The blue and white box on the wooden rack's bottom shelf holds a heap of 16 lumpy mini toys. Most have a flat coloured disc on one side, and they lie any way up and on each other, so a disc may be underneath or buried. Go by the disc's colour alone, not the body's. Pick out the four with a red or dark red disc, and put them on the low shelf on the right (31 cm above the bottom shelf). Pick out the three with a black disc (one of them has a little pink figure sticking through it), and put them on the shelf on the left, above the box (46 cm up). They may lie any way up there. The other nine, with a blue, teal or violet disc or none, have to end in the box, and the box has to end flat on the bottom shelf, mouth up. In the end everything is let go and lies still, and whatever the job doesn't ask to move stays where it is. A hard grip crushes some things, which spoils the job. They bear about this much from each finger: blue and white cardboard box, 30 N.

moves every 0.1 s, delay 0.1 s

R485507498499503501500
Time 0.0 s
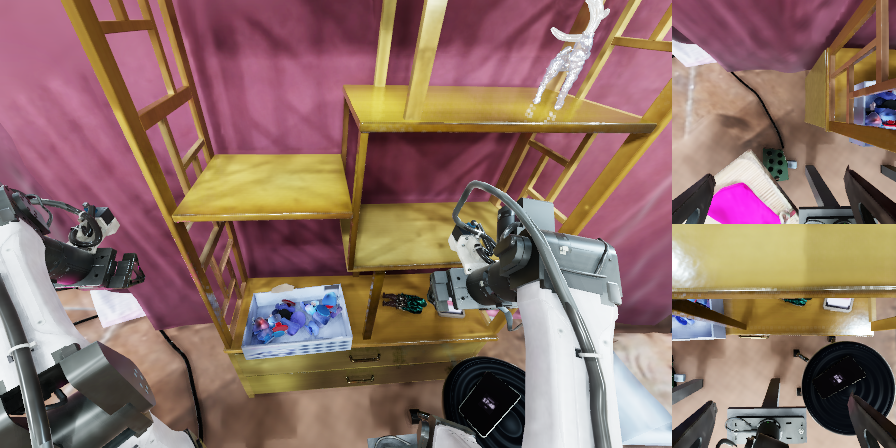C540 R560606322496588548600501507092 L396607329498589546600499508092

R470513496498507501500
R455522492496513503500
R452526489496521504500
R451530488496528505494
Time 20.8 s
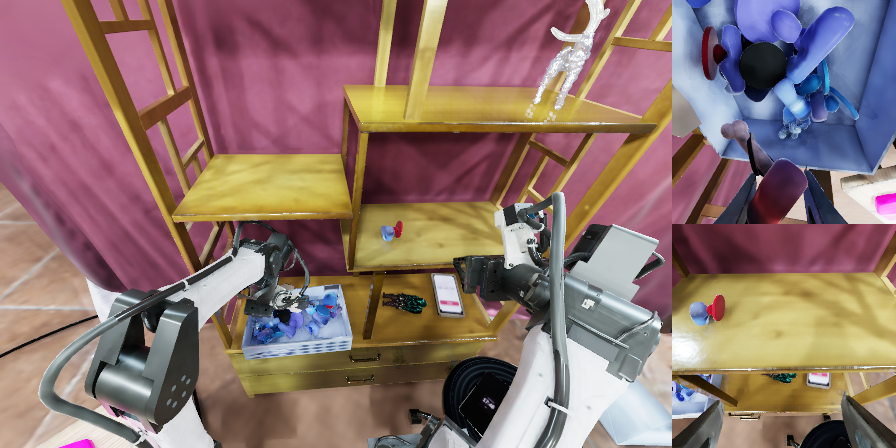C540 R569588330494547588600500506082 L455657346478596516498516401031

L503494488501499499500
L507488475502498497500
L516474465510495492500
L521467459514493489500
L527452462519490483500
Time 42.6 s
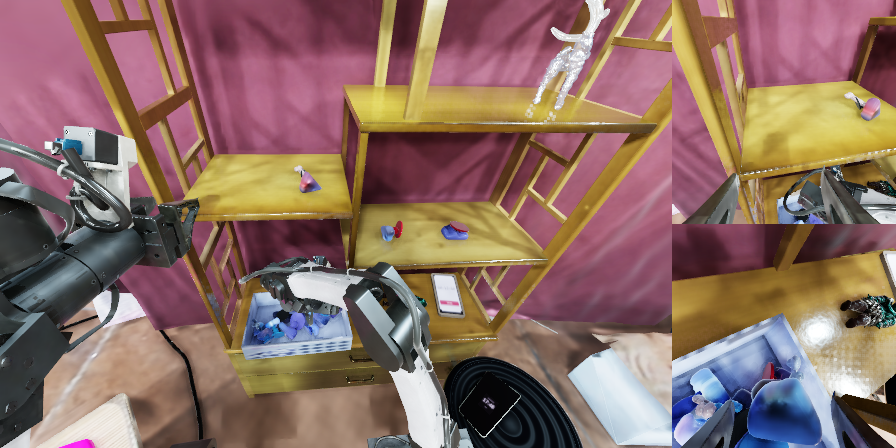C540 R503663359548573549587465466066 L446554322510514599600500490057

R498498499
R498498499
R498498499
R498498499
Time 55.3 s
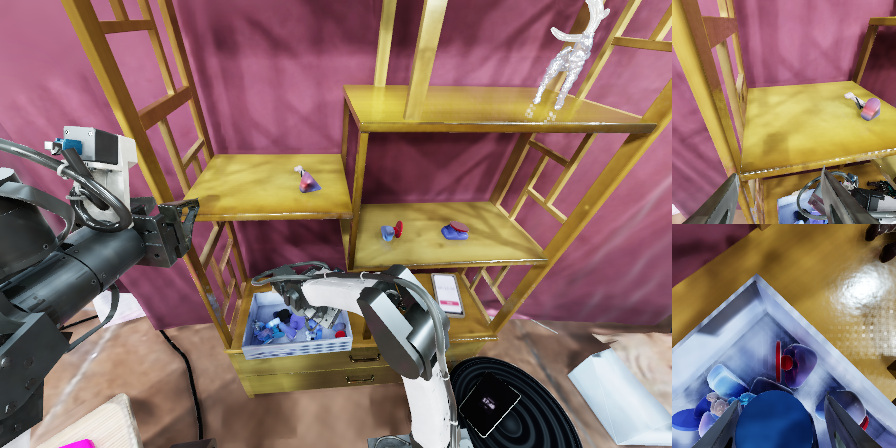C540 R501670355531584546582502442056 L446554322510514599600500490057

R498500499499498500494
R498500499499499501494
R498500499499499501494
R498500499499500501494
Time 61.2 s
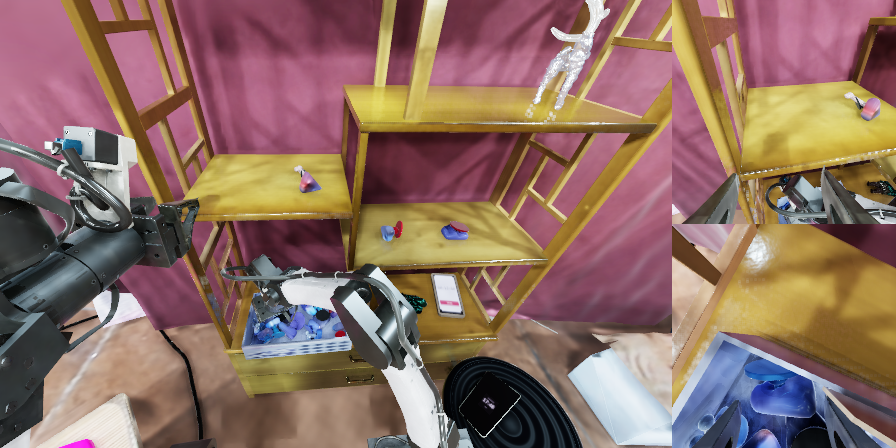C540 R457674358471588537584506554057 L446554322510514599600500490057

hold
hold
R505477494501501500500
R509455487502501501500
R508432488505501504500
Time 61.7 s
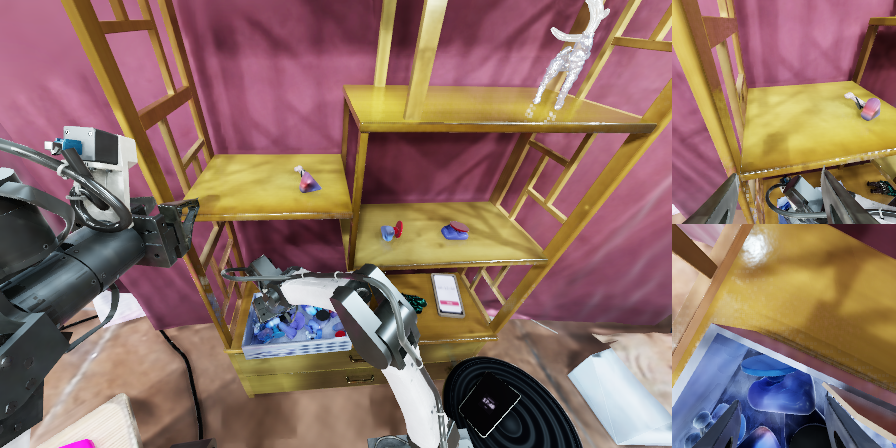C540 R459675357473590535584505554057 L446554322510514599600500490057

R502412492508501509500
R507422494509510506500
R514437496508519502500
R522463500507530497495
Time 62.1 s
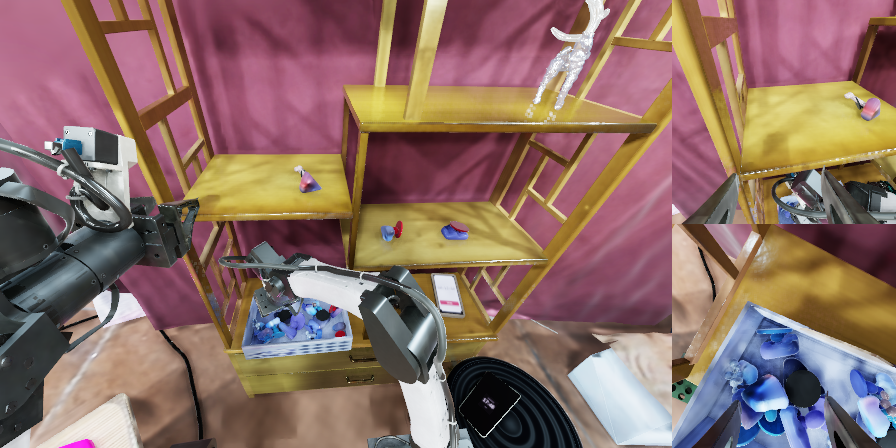C540 R463658352473589536585504552057 L446554322510514599600500490057

R526481505508537494495
R530482508511542495494
R531480510513544495494
R533483511514545495494
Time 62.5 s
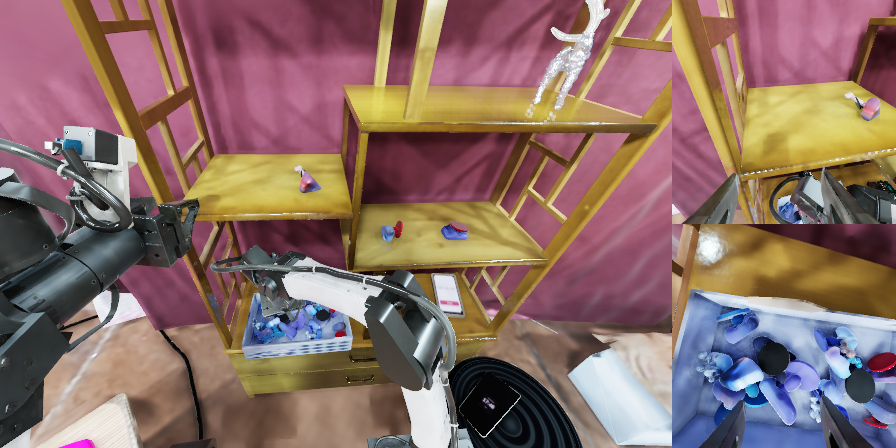C540 R473655349497591542597493524049 L446554322510514599600500490057

R533485512516545495494
R535487511517544496494
R535487511518544496494
R531487510518539497494
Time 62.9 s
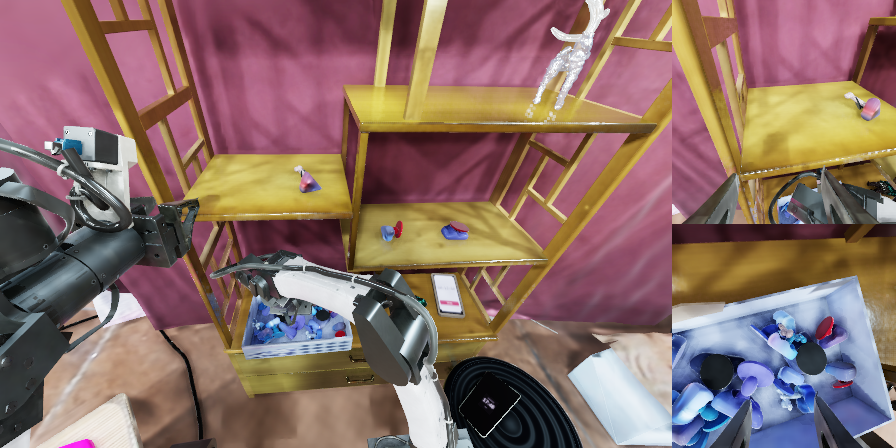C540 R485656349526586543596479483041 L446554322510514599600500490057

R526489512519535499494
R520496514516524500494
R515503517513515501494
R512501516509508500494
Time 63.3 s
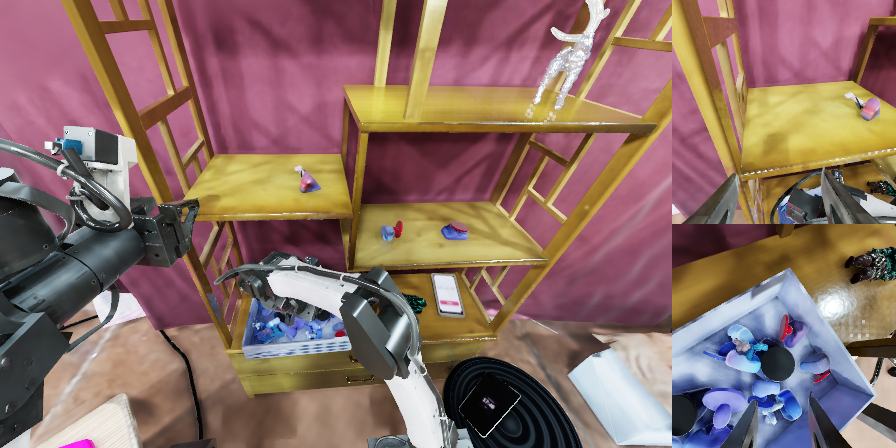C540 R492657349542581541586478454032 L446554322510514599600500490057

R511499510506505498494
R508496506505503498494
R506495506505503498500
R506495506505503498500
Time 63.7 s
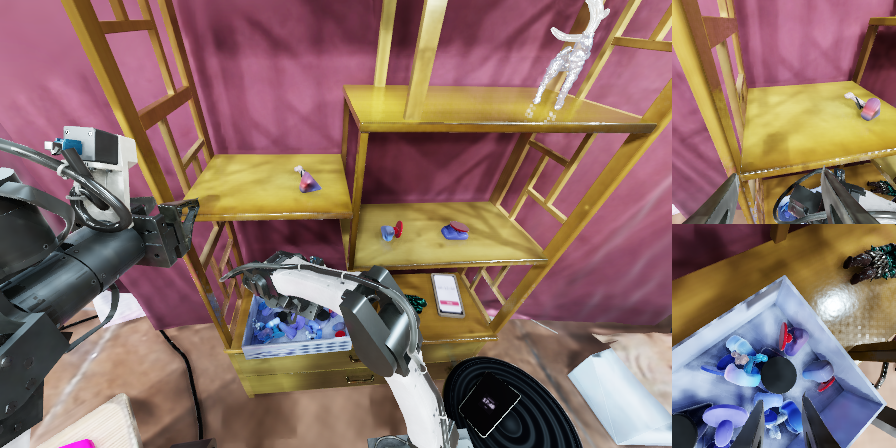C540 R494658351543581541585480451024 L446554322510514599600500490057

R506495506505502498500
R505495505505502498500
R504497503503501498500
R503498502
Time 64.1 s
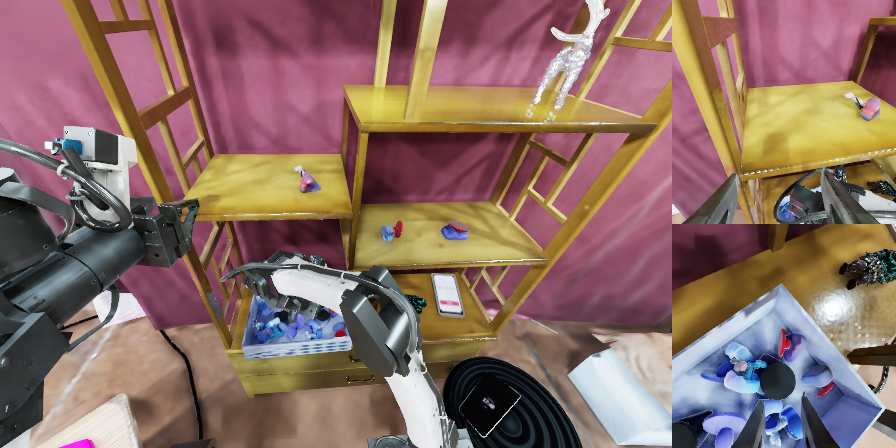C540 R494657352544578543584481449023 L446554322510514599600500490057

hold
hold
hold
hold
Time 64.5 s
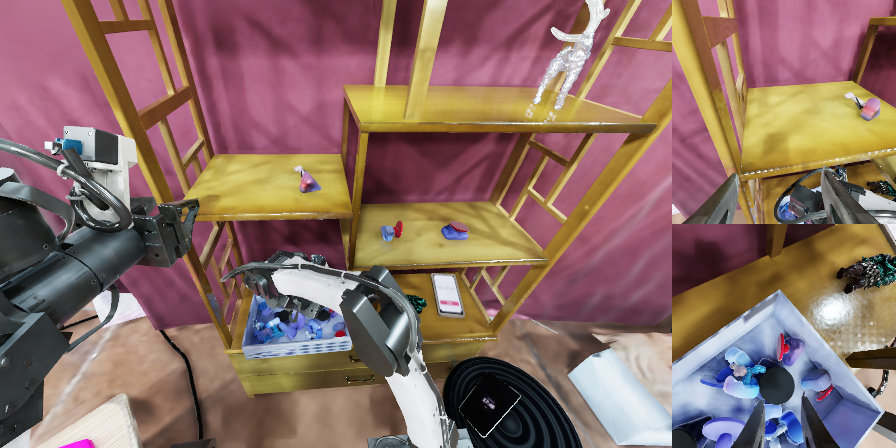C540 R495657353545577544583481448023 L446554322510514599600500490057

hold
R506513506500499500500
R512525513500497498500
R520532518499497497500
R522532520498496496500
R519526516498496496500
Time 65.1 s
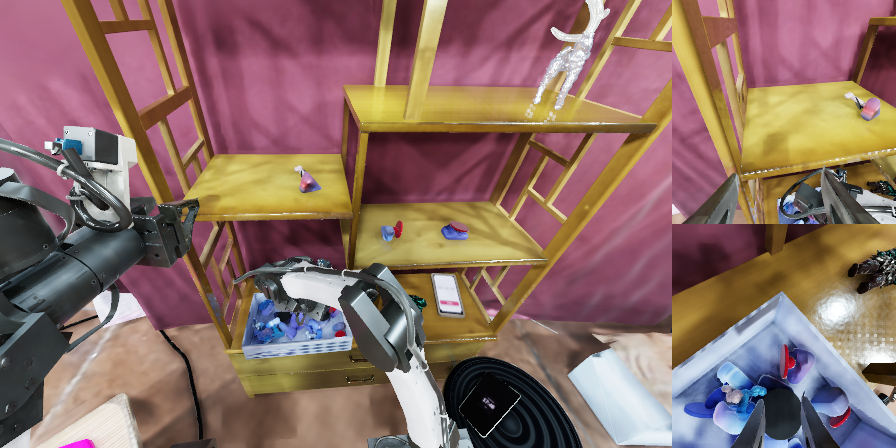C540 R499666358544577546583484447023 L446554322510514599600500490057

R515522511497495495500
R509516507497495496500
R506512505497496496500
R504508503498497497500
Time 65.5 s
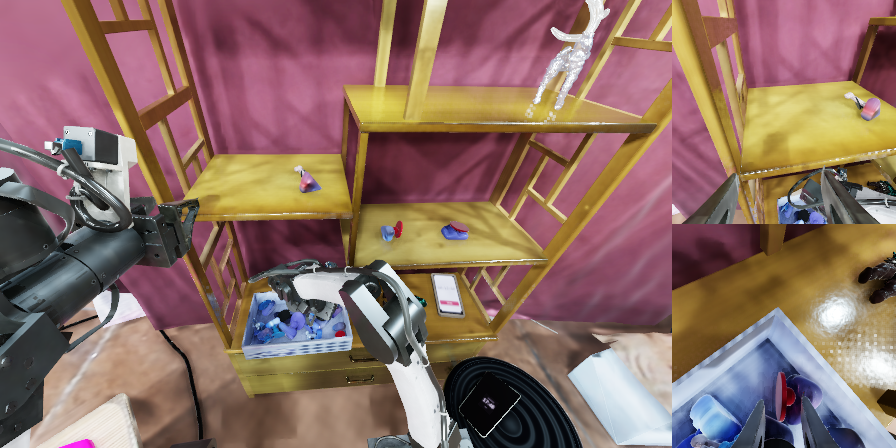C540 R504672362545577546583482448023 L446554322510514599600500490057

R502505502498497498500
R500503501498498498495
R500502501498498499495
R500502501499498499494
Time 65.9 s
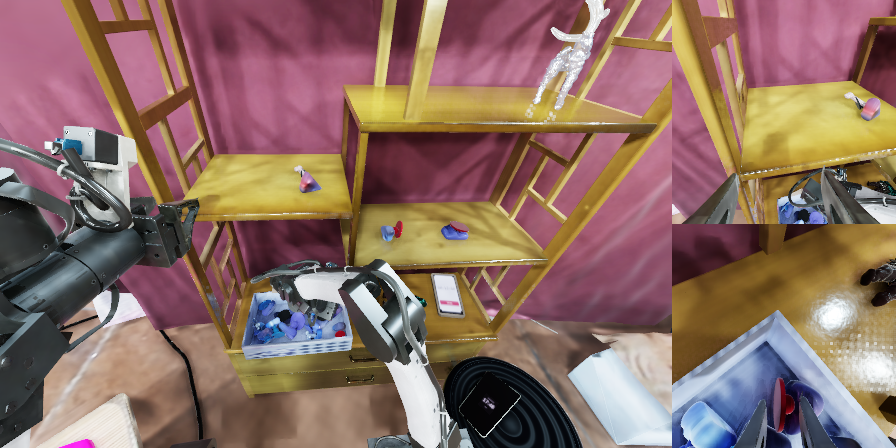C540 R505674362546576546584481449020 L446554322510514599600500490057

R500501501499498499494
R499501500499498499494
R499501500499499499495
R499501500500500500495
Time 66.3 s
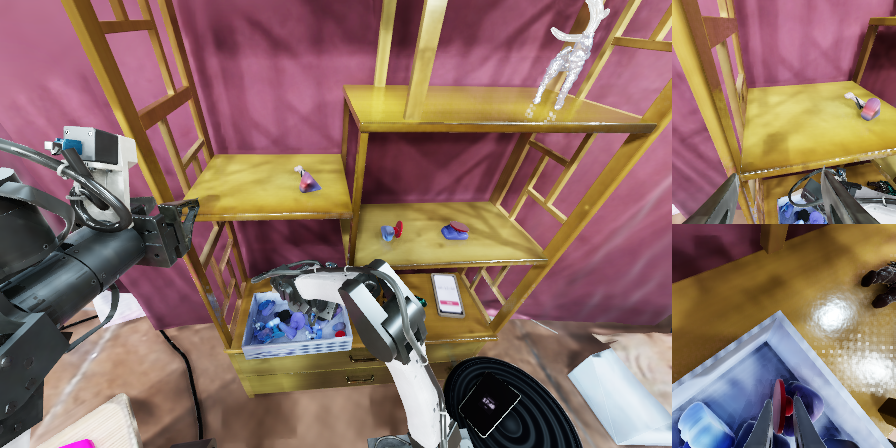C540 R505674362546576546584479450012 L446554322510514599600500490057

R499501500500500500495
R499500500500500500495
hold
hold
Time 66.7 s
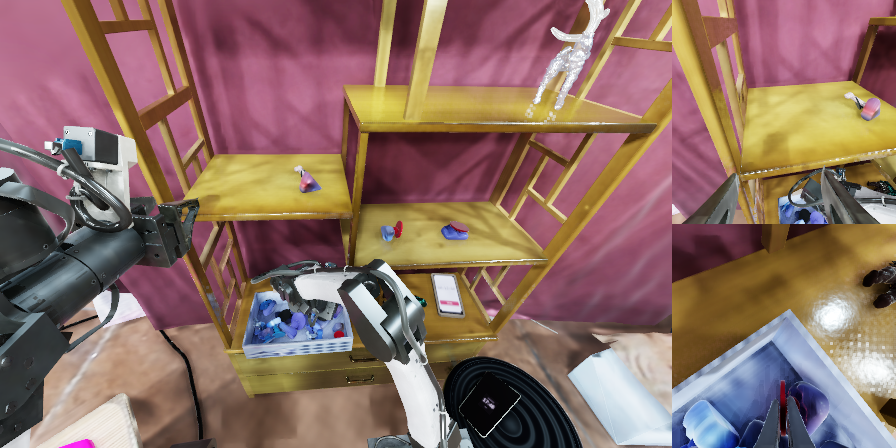C540 R505674362546576546584480450004 L446554322510514599600500490057

hold
R490480501503499503500
R481461501505499506507
R479453501506499506500
R478452501507500507500
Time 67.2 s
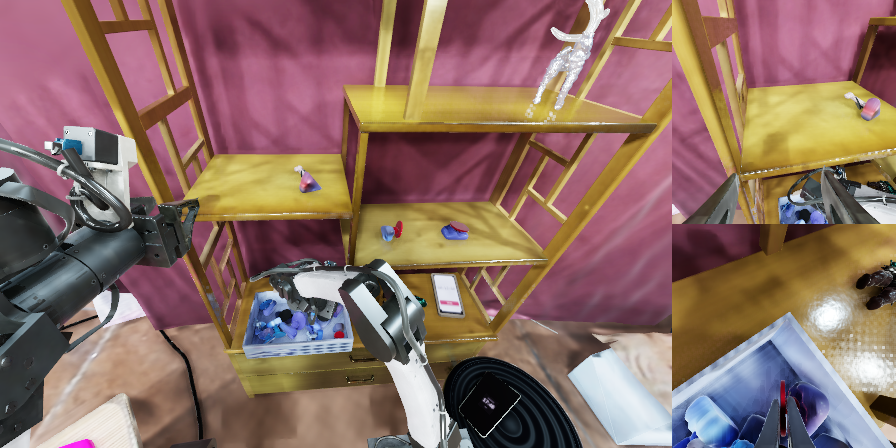C540 R504671362547577544584477451004 L446554322510514599600500490057

R480451498507500507500
R481449498507501508500
R484458499508501508500
R487467501508501508500
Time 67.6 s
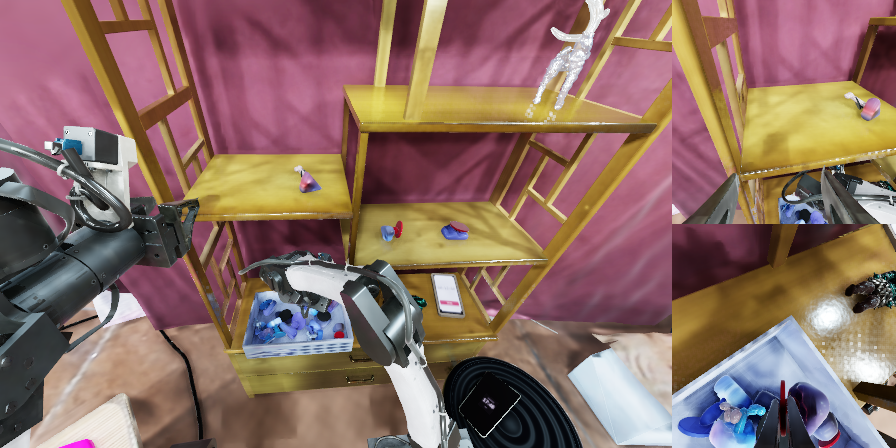C540 R500662361546577545585477452004 L446554322510514599600500490057

R492476501506501507500
R493478501506501506500
R493478501506501506500
R493478501506501506500
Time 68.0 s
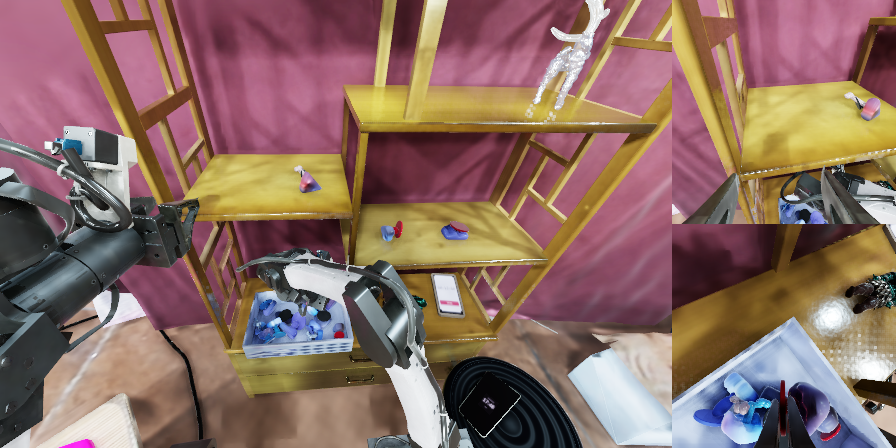C540 R499660361545577546585479451004 L446554322510514599600500490057

R494481501505501505500
R496487501503500504500
R499495501
hold
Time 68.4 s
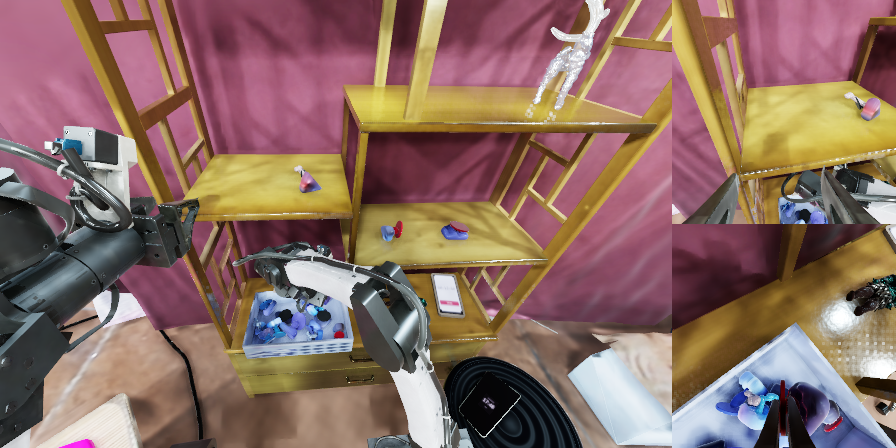C540 R497655361541576549585486450004 L446554322510514599600500490057

R500502499
R501502499
R500502499
R501502499
R501502499
R501502499
R501502499
R501502499
R501502499
R504502483501500497500
R507503468502501495500
R507499452511501497500
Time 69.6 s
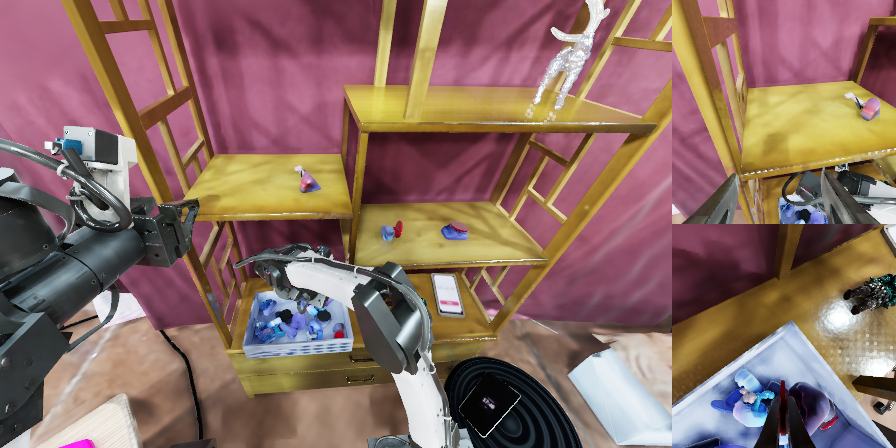C540 R498655358542576549586484451004 L446554322510514599600500490057

R508494445519503500500
R523485443526504503500
R537479446530505505500
R551469461528509507500
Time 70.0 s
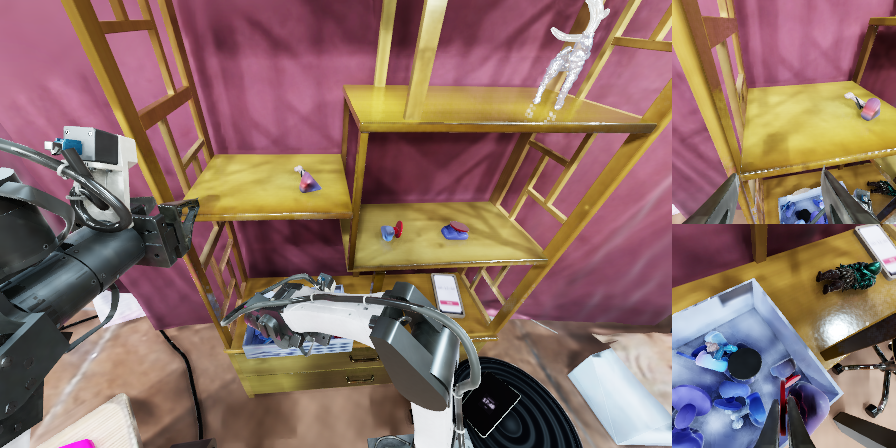C540 R503654337543568560587488452004 L446554322510514599600500490057

R556461475526511510500
R559454492522513512500
R559451500517513511500
R555445507512513512500
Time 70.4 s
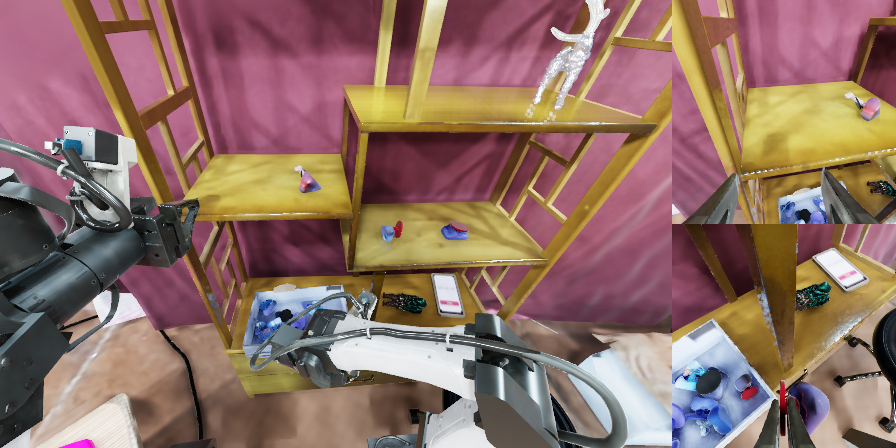C540 R522640327542557570582509444004 L446554322510514599600500490057

R552442511509512512500
R549440511508509510500
R548439510508507508500
R551443507506507504500
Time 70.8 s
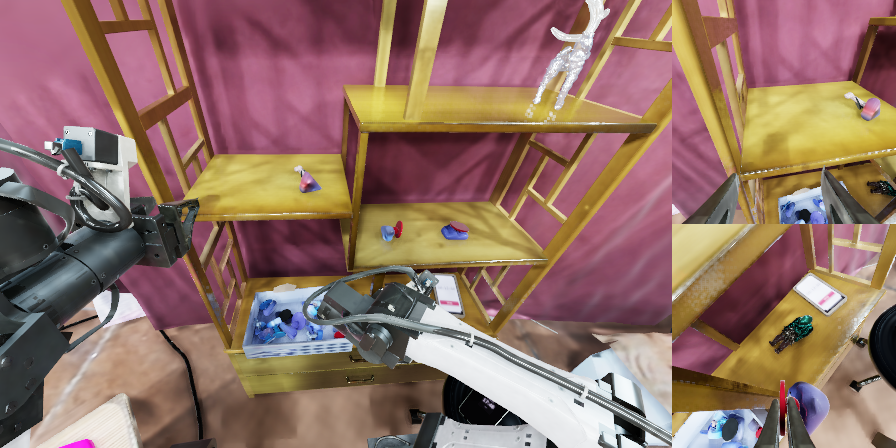C540 R541621329543555571568532434004 L446554322510514599600500490057

R552445505504506502500
R553449508503508500500
R554451511503508500500
R551460528500507500500
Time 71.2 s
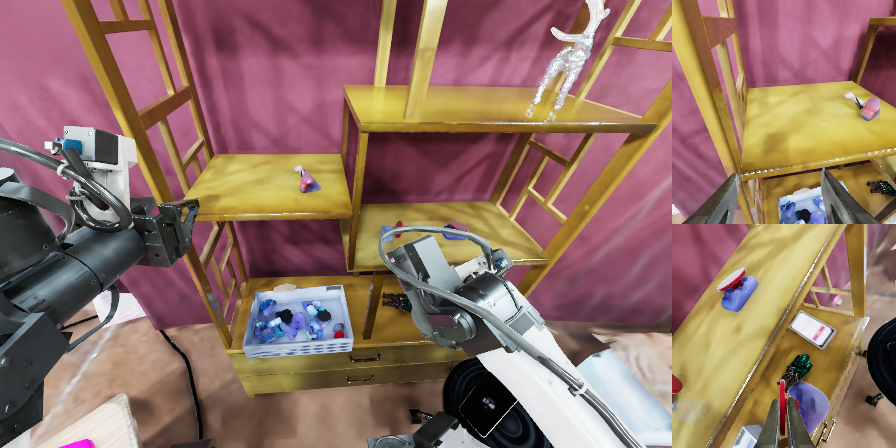C540 R562600330551549571552548429004 L446554322510514599600500490057

R547471545497505501500
R542484561495502503500
R539494570496499506500
R537502570499497509500
